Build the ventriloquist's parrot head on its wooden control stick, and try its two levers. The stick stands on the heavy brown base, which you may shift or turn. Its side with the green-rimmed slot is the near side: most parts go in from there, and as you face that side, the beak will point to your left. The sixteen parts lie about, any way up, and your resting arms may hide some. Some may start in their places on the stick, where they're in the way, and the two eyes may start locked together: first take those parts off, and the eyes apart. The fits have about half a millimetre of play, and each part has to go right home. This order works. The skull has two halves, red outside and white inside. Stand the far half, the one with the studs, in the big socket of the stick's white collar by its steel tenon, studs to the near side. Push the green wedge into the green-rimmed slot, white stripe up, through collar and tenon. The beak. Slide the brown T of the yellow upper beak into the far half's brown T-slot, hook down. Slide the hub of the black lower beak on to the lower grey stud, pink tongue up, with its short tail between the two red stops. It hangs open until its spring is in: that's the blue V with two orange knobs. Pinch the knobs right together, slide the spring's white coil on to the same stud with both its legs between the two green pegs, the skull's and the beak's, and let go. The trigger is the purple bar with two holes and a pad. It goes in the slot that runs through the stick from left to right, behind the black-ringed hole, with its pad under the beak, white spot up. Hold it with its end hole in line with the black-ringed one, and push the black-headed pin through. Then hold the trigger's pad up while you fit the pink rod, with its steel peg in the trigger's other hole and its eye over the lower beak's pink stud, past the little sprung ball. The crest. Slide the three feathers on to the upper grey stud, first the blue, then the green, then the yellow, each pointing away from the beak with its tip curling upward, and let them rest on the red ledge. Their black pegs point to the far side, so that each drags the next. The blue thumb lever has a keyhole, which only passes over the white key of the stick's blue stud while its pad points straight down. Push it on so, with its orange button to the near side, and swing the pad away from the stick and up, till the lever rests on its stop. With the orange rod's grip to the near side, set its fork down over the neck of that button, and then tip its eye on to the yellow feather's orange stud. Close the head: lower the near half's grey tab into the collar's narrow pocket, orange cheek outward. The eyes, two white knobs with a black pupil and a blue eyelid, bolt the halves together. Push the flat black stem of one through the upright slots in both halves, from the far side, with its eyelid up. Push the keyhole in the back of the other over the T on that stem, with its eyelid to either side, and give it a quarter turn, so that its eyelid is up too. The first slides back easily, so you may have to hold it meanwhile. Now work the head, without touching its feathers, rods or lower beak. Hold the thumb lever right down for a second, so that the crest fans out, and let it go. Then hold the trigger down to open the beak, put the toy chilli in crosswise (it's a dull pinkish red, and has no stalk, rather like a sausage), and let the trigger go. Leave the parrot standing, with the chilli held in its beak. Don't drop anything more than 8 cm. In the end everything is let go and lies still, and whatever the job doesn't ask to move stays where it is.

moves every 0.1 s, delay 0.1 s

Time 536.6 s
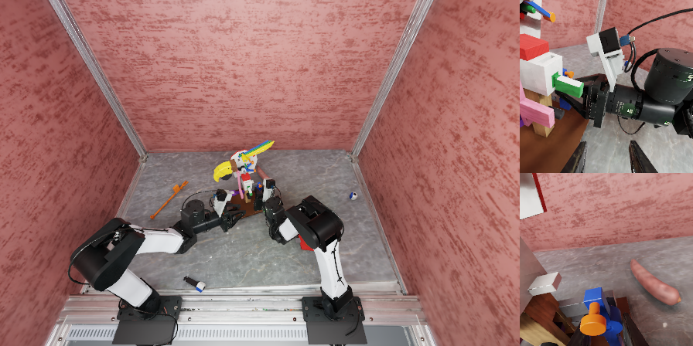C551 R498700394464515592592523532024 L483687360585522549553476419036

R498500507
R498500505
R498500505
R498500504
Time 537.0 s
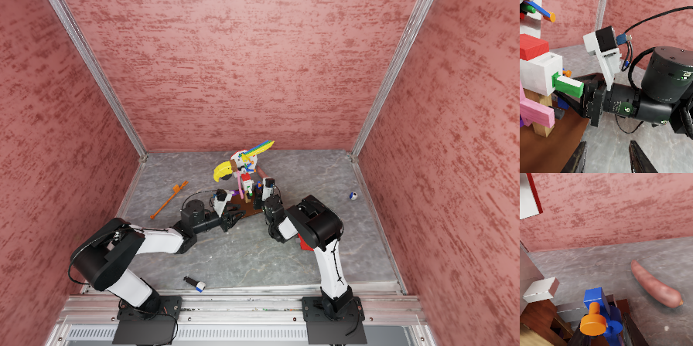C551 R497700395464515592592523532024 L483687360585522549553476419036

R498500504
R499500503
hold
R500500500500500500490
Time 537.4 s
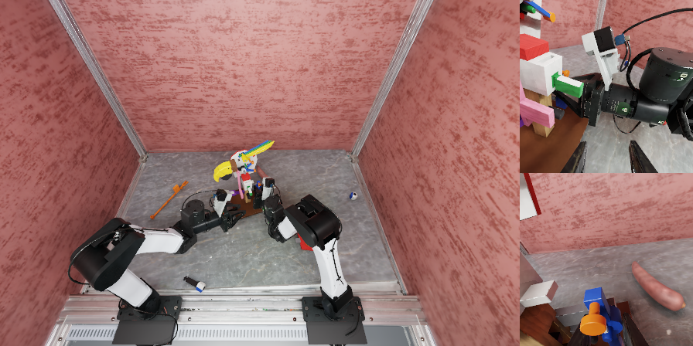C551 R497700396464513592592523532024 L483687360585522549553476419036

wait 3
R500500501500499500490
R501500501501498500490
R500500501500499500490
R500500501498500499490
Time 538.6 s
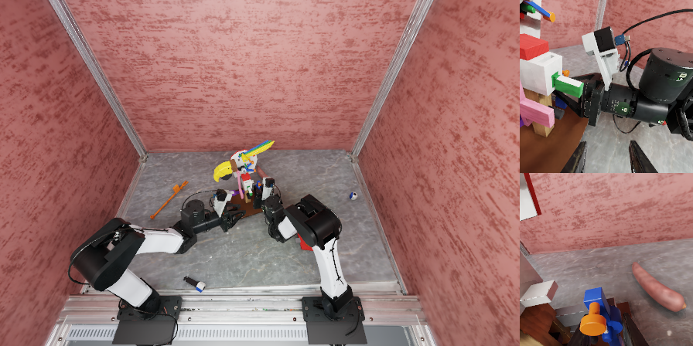C551 R497700396464513592592524533024 L483687360585522549553476419036

R502501502502498500490
R500501500500499499490
R500501500498500499490
hold
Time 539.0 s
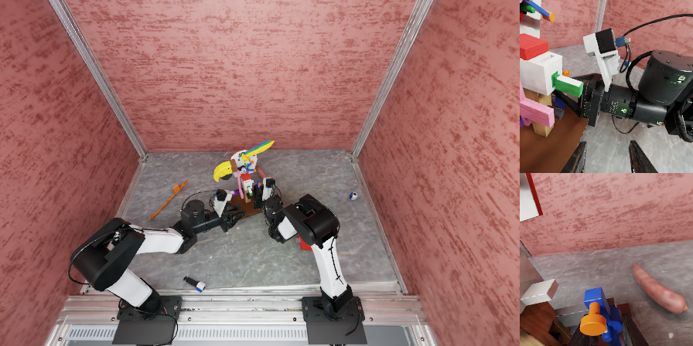C551 R497700396463511592591524533024 L483687360585522549553476419036

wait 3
R500501500500501493490
R500501500502501487490
R499501500505501482490
R501501501506502480490
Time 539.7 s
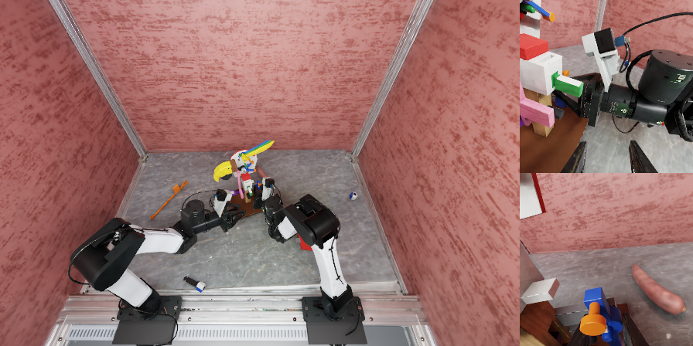C551 R497700396464512592592519534024 L483687360585522549553476419036

R502501501507502480490
R502501501507502480490
R502500501505502485490
R501500501503502490490
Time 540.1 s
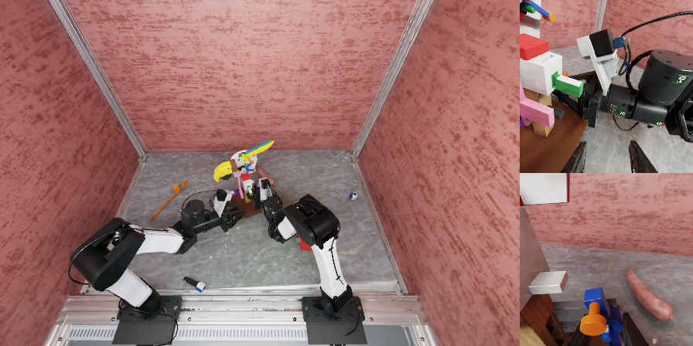C551 R497700396465512593594503535024 L483687360585522549553476419036

R501501501501502494490
R501500501501502496490
R501500501500502498534
R501500500500501499534
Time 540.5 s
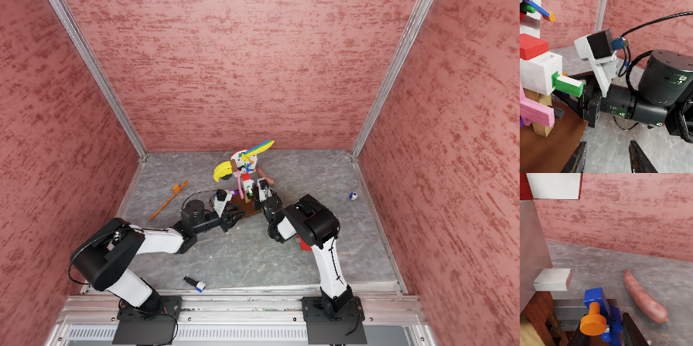C551 R497700396466512593594496535026 L483687360585522549553476419036

R506507497497501498528
R508513493494500498500
R512521492490499497500
R514527492486498497500
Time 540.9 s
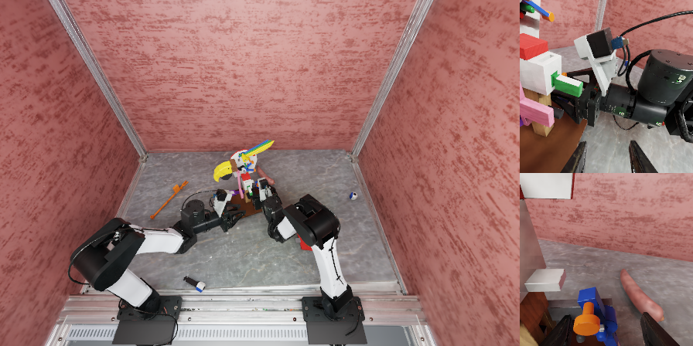C551 R498700397468513594594495533056 L483687360585522549553476419036

R517532495484498498500
R519535498483498498500
R525537501483499497500
R531539503483501495500
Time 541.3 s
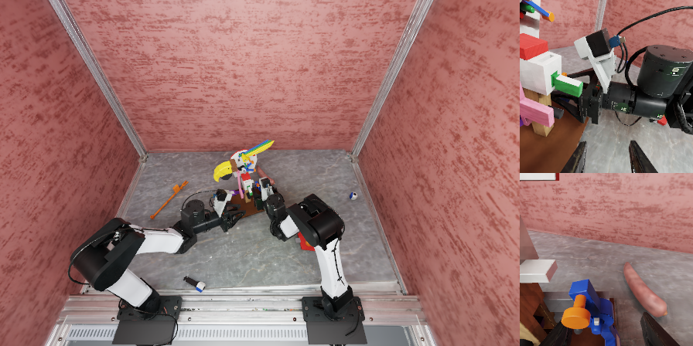C551 R499702396463518591593498537056 L483687360585522549553476419036

R538537505484503494500
R545535506485506493500
R551530508486509492500
R556525509487511492500
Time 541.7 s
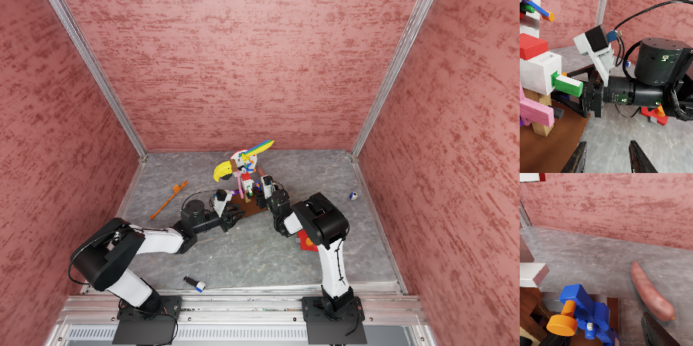C551 R499702397454521586589503546057 L483687360585522549553476419036

R555519508489512492500
R559512509490514492500
R560505511492516493500
R559499512494518494500
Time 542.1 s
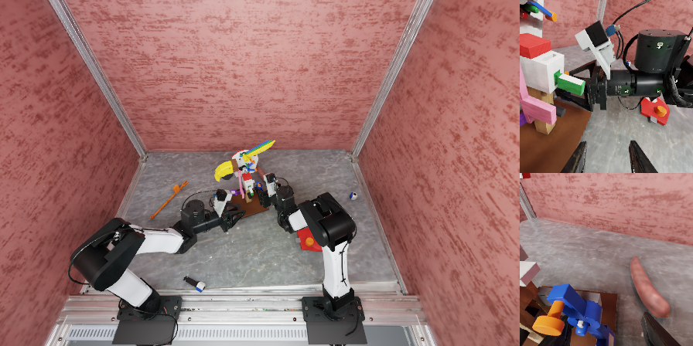C551 R502702398450528582586503551057 L483687360585522549553476419036

R556494513496518495500
R552489513498518496500
R547486513500518496500
R542482513501518497500
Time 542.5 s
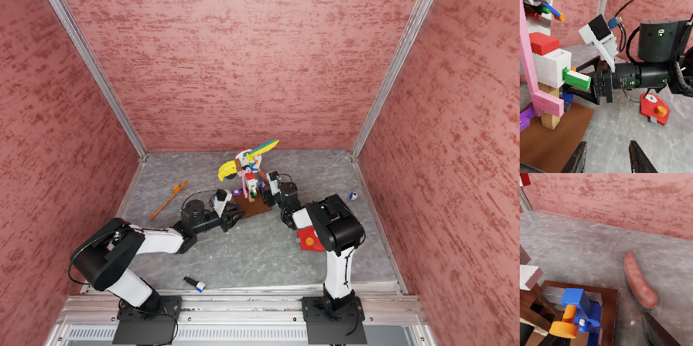C551 R506701397451534580586504551057 L483687360585522549553476419036

R541485514502517497500
R540486516503517497500
R539487517505517498500
R539487517505517498500
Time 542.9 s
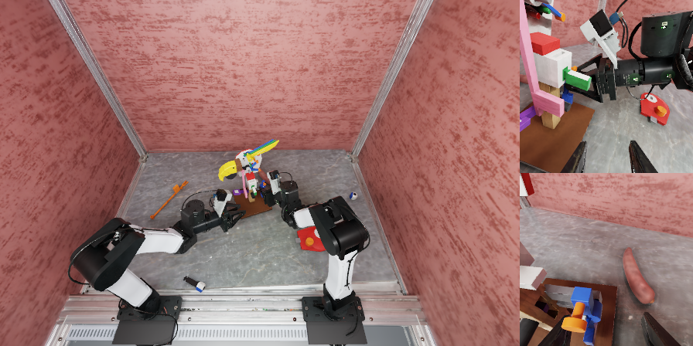C551 R507700396452537579586504550057 L483687360585522549553476419036

R539487517505517498500
R539487517505517498500
R539487517505517498500
R539487517505517498500
R532489514504513499488
R524492510503509499488
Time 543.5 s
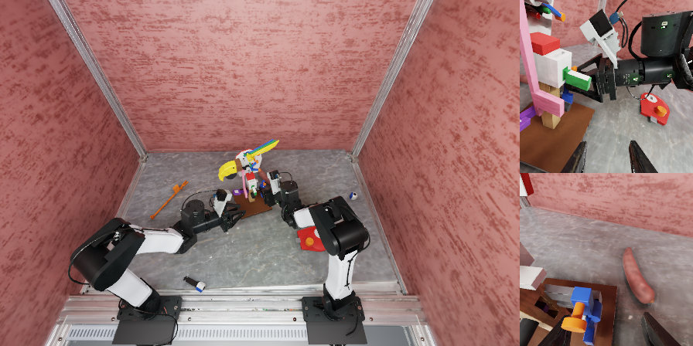C551 R507700396452537579586504550057 L483687360585522549553476419036

R519494508502507499492
R513497505501505499500
R511497505501505499500
R508499503501503500500
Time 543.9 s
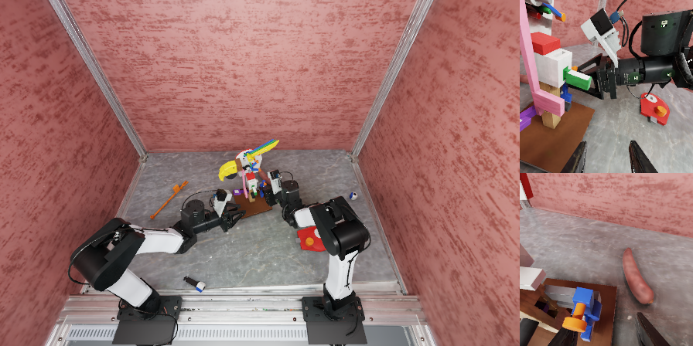C551 R507699396451537579586505551046 L483687360585522549553476419036

R504500501500501500500
R503500501
R503500501501503504500
R503500501501506508500
R502500500502508512500
R501500500503509515500
R501500501503511517500
R501499501503511518500
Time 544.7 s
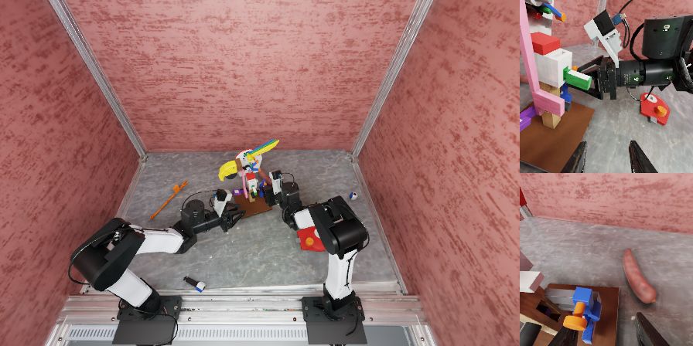C551 R507699396451534580587511548045 L483687360585522549553476419036

R500498501504511518500
R499497501504511518500
R498496500505513521500
R496496500505514525500
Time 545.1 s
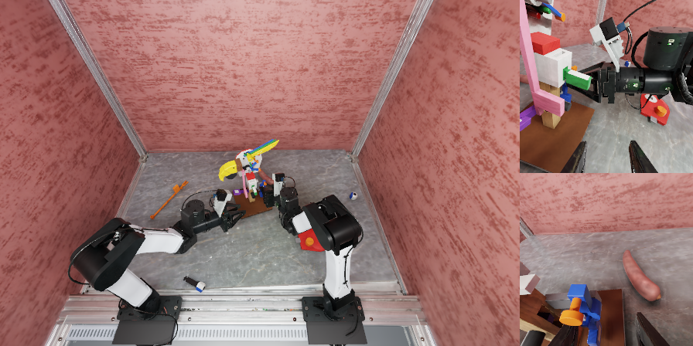C551 R507700396454527584588523541045 L483687360585522549553476419036

R496495499505513525500
R496493499505511523500
R497493498504507517500
R498492498504504512500
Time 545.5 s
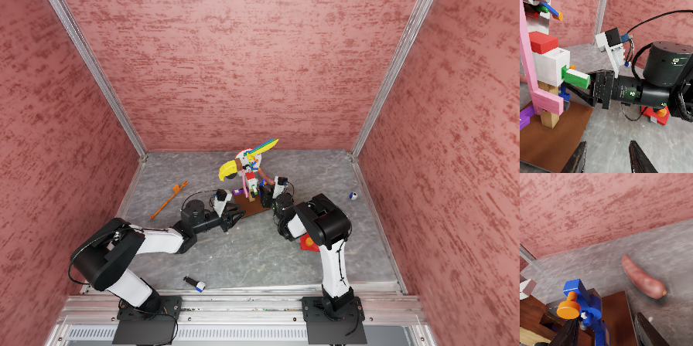C551 R506701396461518590587539530045 L483687360585522549553476419036

R498492498504502508500
R498492498504501506500
R499492498505501505500
R499492498505501504500
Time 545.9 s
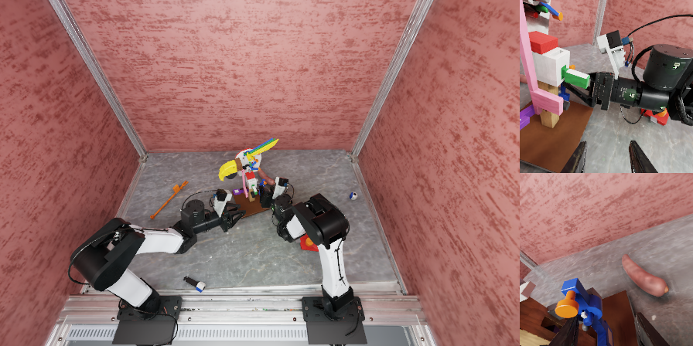C551 R506701396463516591585544527045 L483687360585522549553476419036

R499492498505501504500
R499492498505501504500
R499492498505501504500
R500491497505501504494
R500491495505501504494
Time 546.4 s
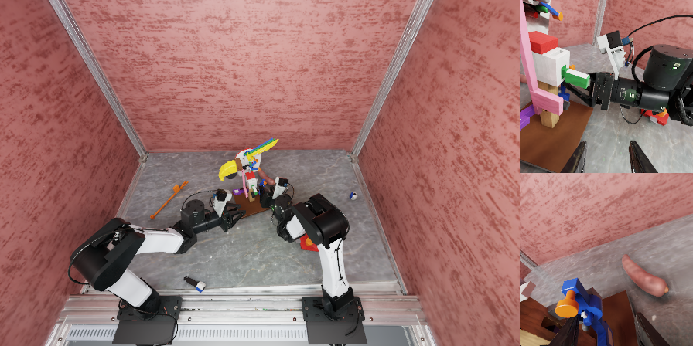C551 R506701396463516591585544527045 L483687360585522549553476419036

R498490494505500503500
R496491494506499501500
R495493494505498500500
R493493494505497498500
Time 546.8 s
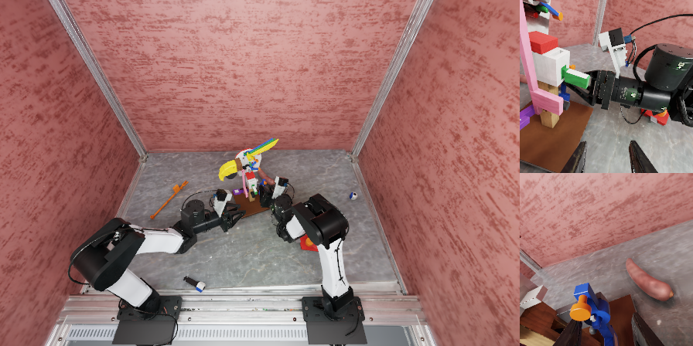C551 R505699396462512592584545530040 L483687360585522549553476419036

R492497494504497496500
R492499495503497496500
R492499496503497497500
R494500497502498498500
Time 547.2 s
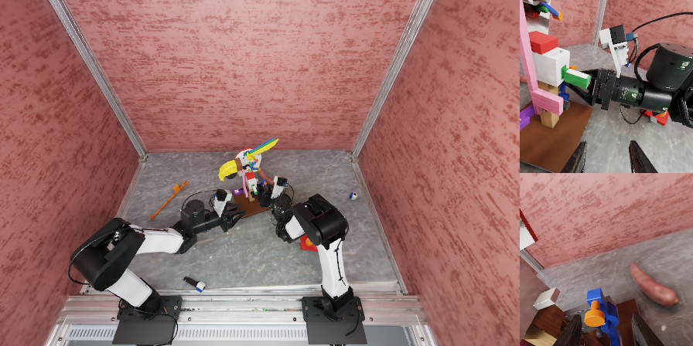C551 R504697396461510591585542532040 L483687360585522549553476419036

R495501496
R496503495
R496504495
R496504495
R497504495
R497504496
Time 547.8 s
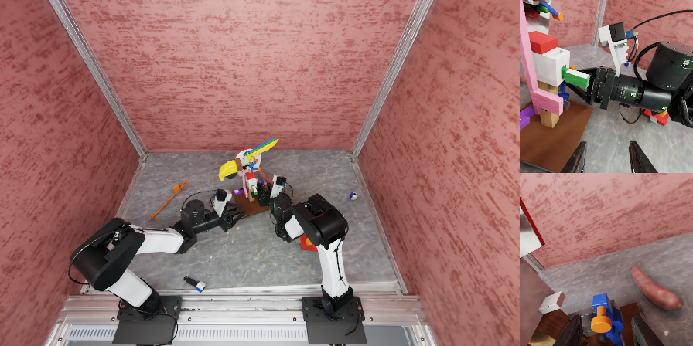C551 R503696396460508591585541533040 L483687360585522549553476419036

R499505496
R500506497
R501507497
R501507498
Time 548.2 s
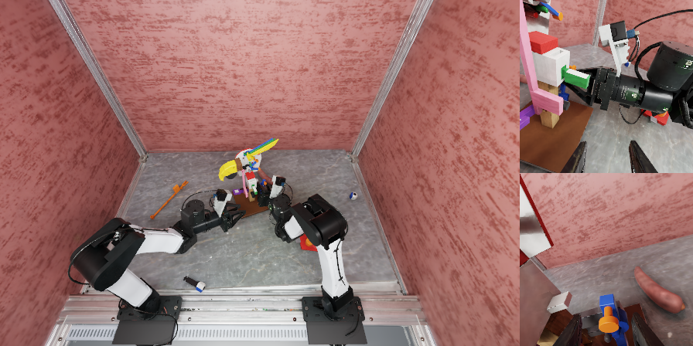C551 R502695396460507591585540534040 L483687360585522549553476419036

R501507498
R501505499
R501505499
R500503500
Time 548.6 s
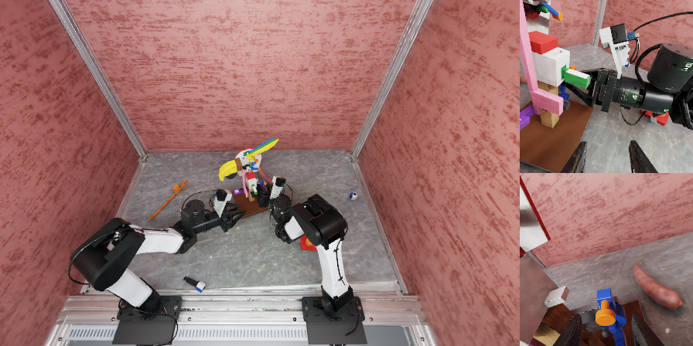C551 R502697395460508591585540534040 L483687360585522549553476419036

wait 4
R501500503499500501500
R501502505
R502503507498500501500
R501503509
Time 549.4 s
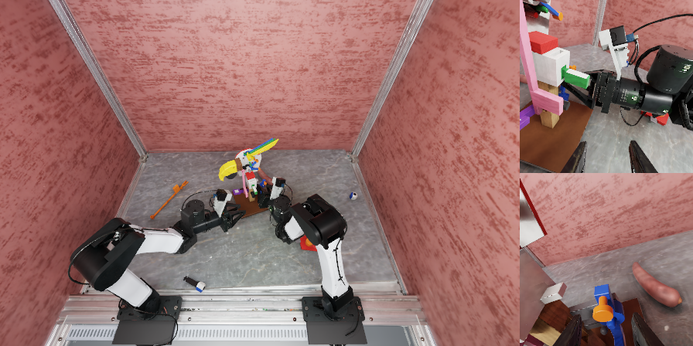C551 R502697395460509591585540534040 L483687360585522549553476419036

R499500510
R499499510
R500500510
R501501508
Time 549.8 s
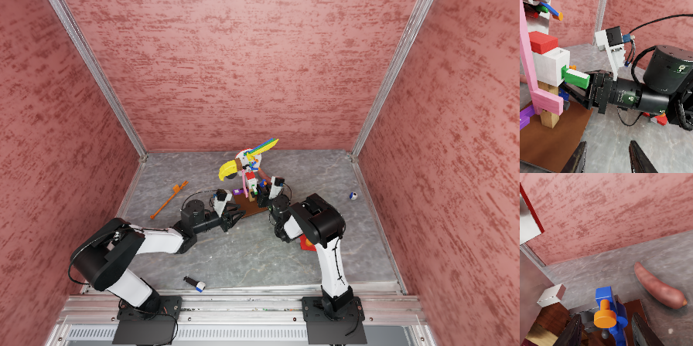C551 R501698396459509591585540535040 L483687360585522549553476419036

R502501507
R503501506
R503500506
R503500506
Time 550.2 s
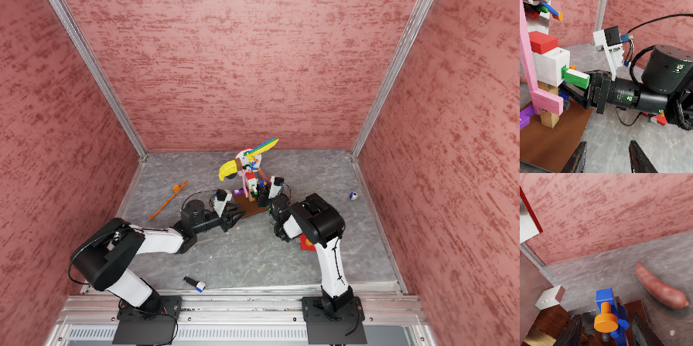C551 R501698396458509590585540535040 L483687360585522549553476419036

R503500505
R502501503
hold
hold
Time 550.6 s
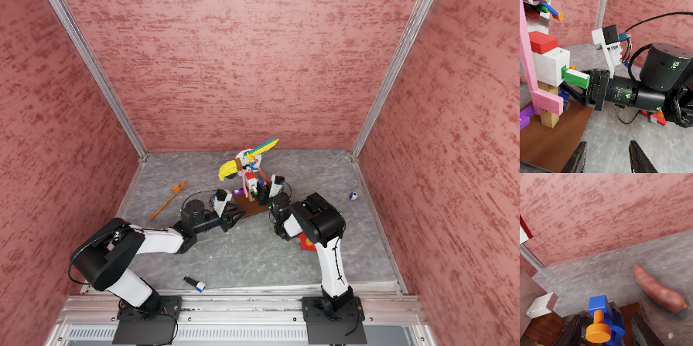C551 R501698398459510591585541534040 L483687360585522549553476419036

hold
R500499500500500500461
R500499500500500500461
R499498499501499500478
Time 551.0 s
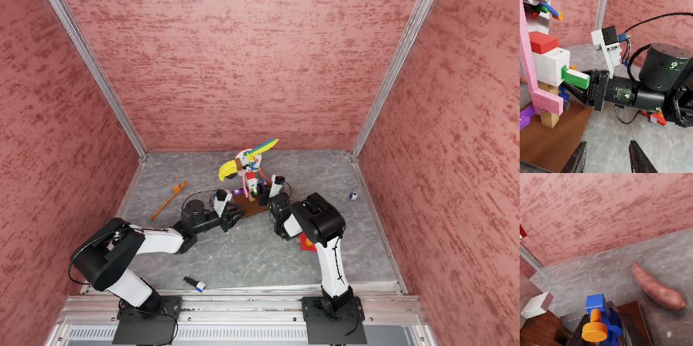C551 R502699398459511591585542533024 L483687360585522549553476419036

R499498499501500500478
R499498499501500500478
hold
R499498500
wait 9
R499499501
R500499501503500494490
R499499501505500487490
R500499502507501482490
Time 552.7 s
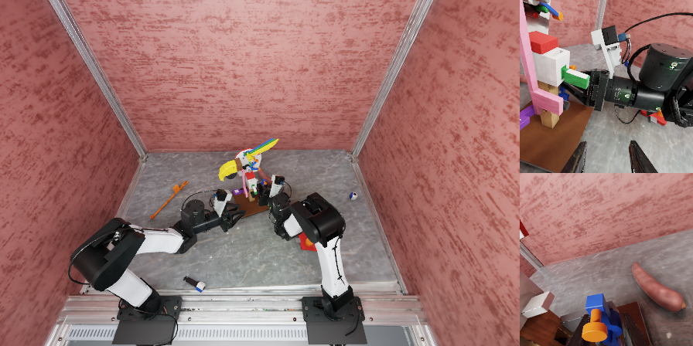C551 R502699398459511591586539534024 L483687360585522549553476419036

R500499502508501479490
R501499502508502477490
R501499502509503476490
R501499502508503477490
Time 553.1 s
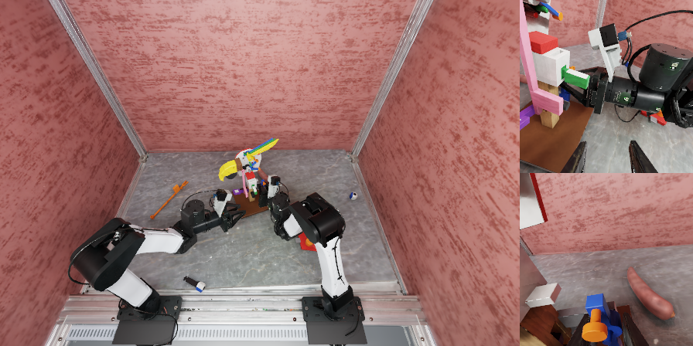C551 R502699398460511591591520537024 L483687360585522549553476419036

R501499502508503477490
R501499502506502481490
R500499502505502484490
R500499502503502490490
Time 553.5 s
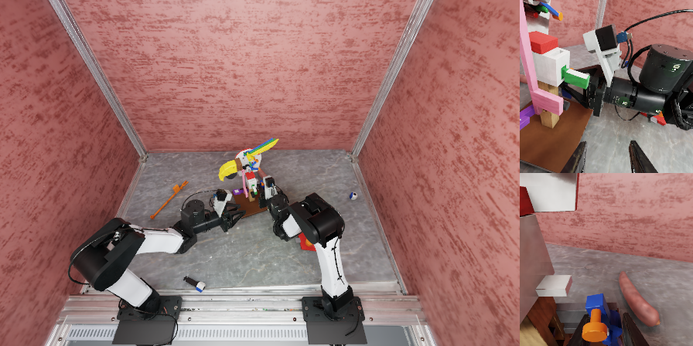C551 R502699398463511592593498538024 L483687360585522549553476419036

R500499502501502494490
R500499502500502497490
R500499502
R500499502
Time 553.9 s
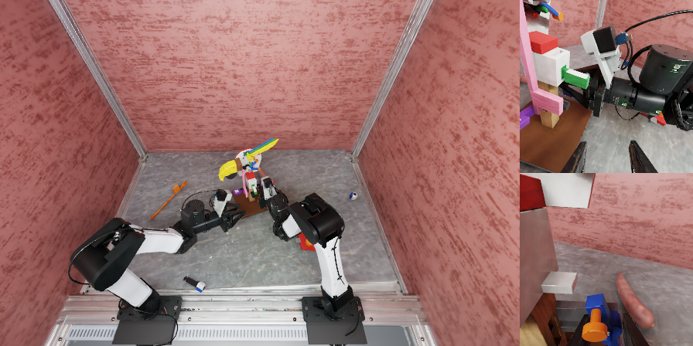C551 R502699398464511593592491537024 L483687360585522549553476419036

R500499502
R500499502
R500499502
R500499502
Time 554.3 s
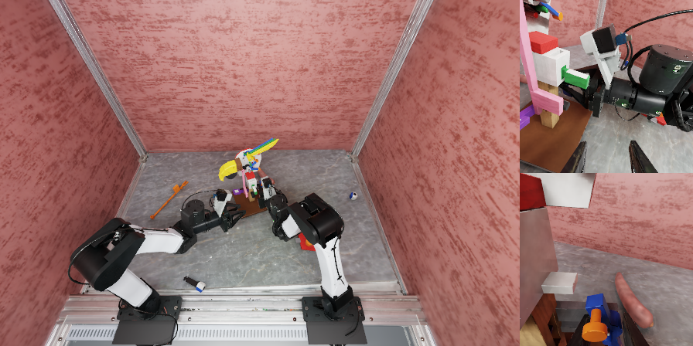C551 R502699398465511593593491536024 L483687360585522549553476419036

R498498500500500500520
R496498499500499500520
R496498499500499500517
R496499498
R495499498
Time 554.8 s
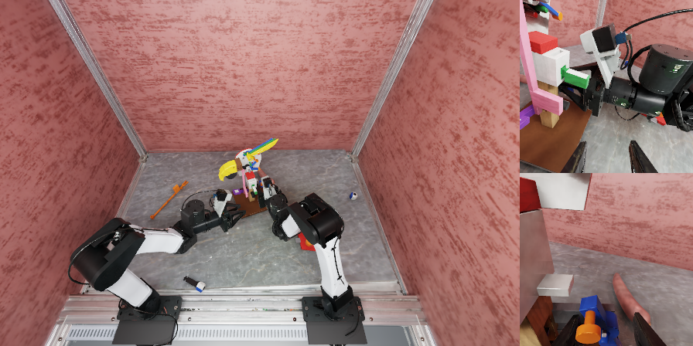C551 R502698398466510594593490535042 L483687360585522549553476419036

R495499497
R495499498
R495499498
R496499498
R496499498
R502500495499500501500
R508502492499501501500
R512505491498501501500
R516509489496501501500
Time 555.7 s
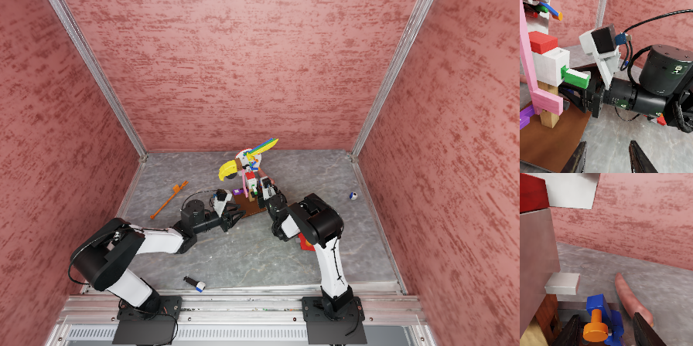C551 R502699398465511593593490536042 L483687360585522549553476419036

R518511492494501502500
R518513494491501502500
R519515497489502503500
R520518499488502502500
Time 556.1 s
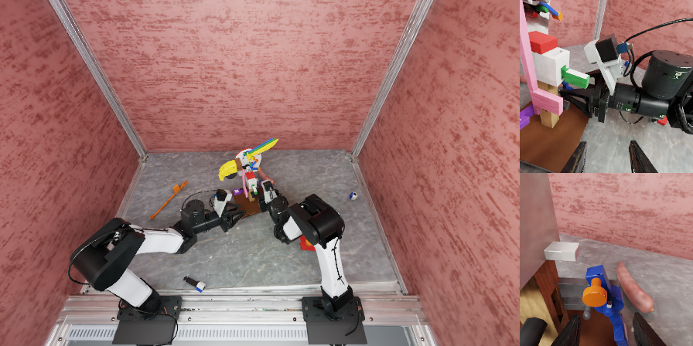C551 R503703395464517592592492538042 L483687360585522549553476419036

R518520498488502502500
R515517497491502501500
R513514497492502501500
R513512497493502501500
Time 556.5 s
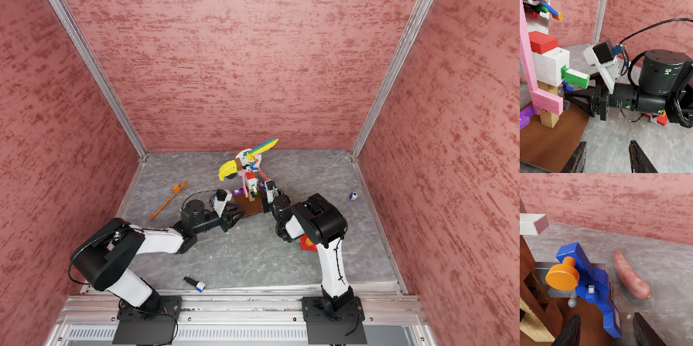C551 R506707395464524590592495538042 L483687360585522549553476419036

R514512498492502501500
R515511499492503502500
R515511499493503502500
R514507500494502502500
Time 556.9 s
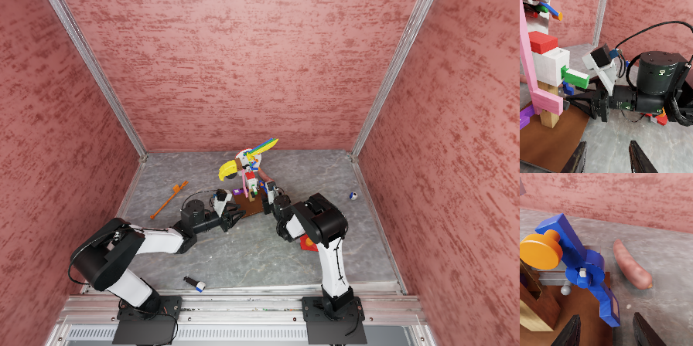C551 R507711395464530588592498538042 L483687360585522549553476419036

R512504500496502502500
R511501500497502502500
R509499500498502502500
R509498500499503501500
